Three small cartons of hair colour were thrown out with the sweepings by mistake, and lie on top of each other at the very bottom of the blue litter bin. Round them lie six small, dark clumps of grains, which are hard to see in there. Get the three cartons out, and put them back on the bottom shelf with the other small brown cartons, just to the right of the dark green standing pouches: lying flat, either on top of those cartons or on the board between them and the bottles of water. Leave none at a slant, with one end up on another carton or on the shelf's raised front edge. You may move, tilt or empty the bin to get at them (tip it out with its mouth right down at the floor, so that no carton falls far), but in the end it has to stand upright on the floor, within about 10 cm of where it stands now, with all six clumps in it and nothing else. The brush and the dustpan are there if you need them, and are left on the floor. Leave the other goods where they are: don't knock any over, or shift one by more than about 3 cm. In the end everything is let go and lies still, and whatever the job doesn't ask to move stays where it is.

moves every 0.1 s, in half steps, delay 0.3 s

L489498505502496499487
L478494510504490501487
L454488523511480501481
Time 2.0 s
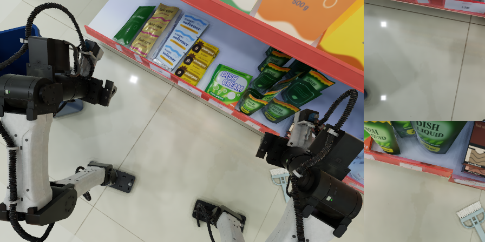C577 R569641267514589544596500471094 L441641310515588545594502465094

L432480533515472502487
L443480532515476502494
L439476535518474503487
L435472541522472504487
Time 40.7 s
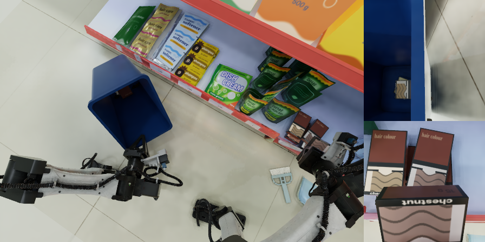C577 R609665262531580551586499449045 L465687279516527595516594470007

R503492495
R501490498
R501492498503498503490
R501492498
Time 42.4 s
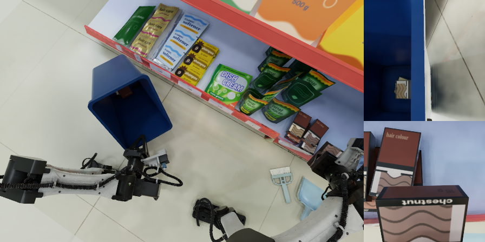C577 R616666259531582548584500446045 L465688279516527595516594470007

R498490499
R498492499
R500496500
R500500500
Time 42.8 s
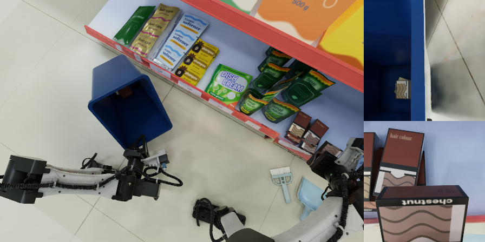C577 R616666259531581549584501446045 L465687279516527595516594470007

hold
hold
R509508502495500504490
R518512505490500507490
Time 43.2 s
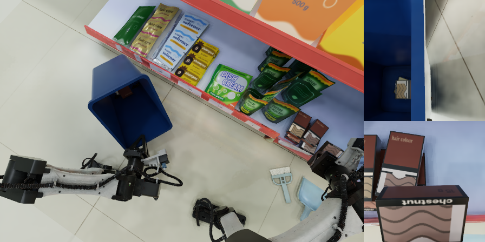C577 R615665259532581550584500446045 L465688279516527595516594470007

R540526510479500514490
R560550515469500521490
R568576512458500528490
R564584507451500532490
R552584508450500530490
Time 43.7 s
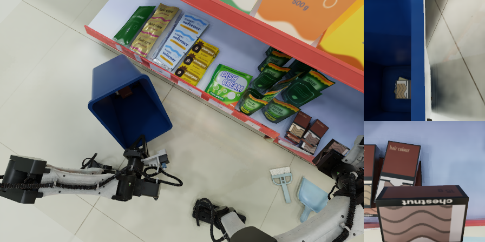C577 R622662261530583547584500446045 L465688279516527595516594470007

R537580506452498530490
R514574498459498526490
R503574495463498525490
R494572493467498524490
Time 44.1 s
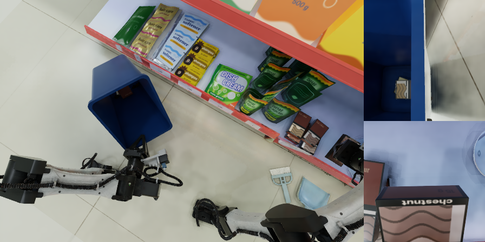C577 R635670265522592533583500445045 L465688279516527595516594470007

R496568501470498521490
R494568500472498518490
R491564498476498517490
R491558496477498515490
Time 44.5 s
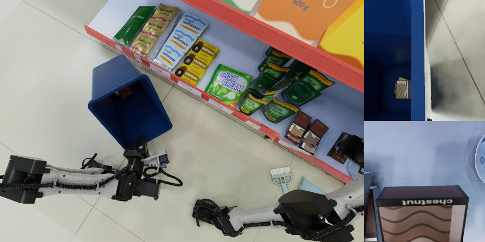C577 R638674267516596524583500445045 L465688279516527595516594470007

R493556496479500514490
R493558498479500514490
R494560500479500514490
R494560500479500514490
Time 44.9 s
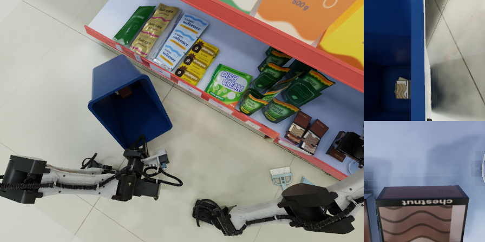C577 R639677268513597520584500446045 L465688279516527595516594470007

R491554496481500514490
R488550493483502513490
R487546491483502513490
R489544491485502513490
